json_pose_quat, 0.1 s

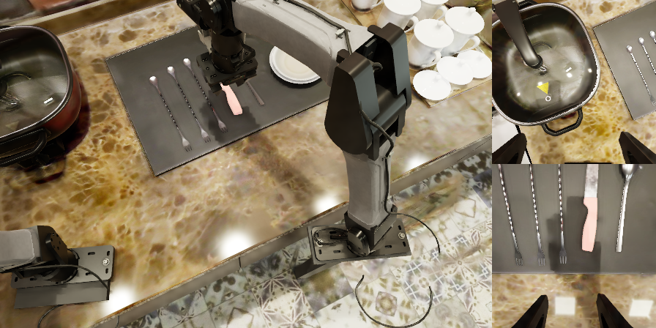R 327 -53 150, 13 6 -99, 37 -93 -1, 50. L 277 355 315, 46 1 -89, -2 -100 -2, 92. Camera -107 -54 713, 40 -4 -91, -9 -100 0
{"right": {"position": [0.327, -0.053, 0.150], "rotation": [0.016, -0.979, -0.190, -0.070], "gripper": 0.050}, "left": {"position": [0.277, 0.355, 0.315], "rotation": [0.007, -0.972, 0.010, -0.235], "gripper": 0.092}}

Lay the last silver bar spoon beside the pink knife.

{"right": {"position": [0.328, -0.052, 0.148], "rotation": [0.016, -0.979, -0.191, -0.069], "gripper": 0.049}, "left": {"rotation": [0.006, -0.972, 0.010, -0.235]}}
